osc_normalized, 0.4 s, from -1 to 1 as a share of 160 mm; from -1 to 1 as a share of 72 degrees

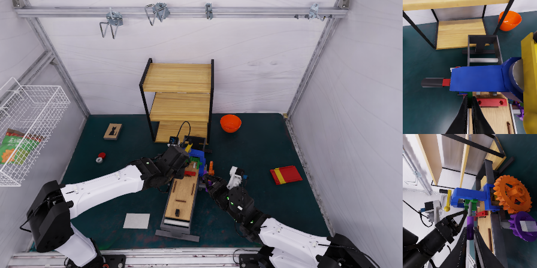R 255 -90 170, 80 58 -16, -2 -25 -97, 13. L 326 33 158, 70 -11 -71, -17 -99 -1, 8. Camera -139 -67 873, 66 0 -75, -1 -100 0

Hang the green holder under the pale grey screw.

[0.000, 0.000, 0.000, -0.002, 0.002, 0.000, 1.00, -0.006, -0.004, 0.052, -0.012, 0.000, 0.005, 1.00]
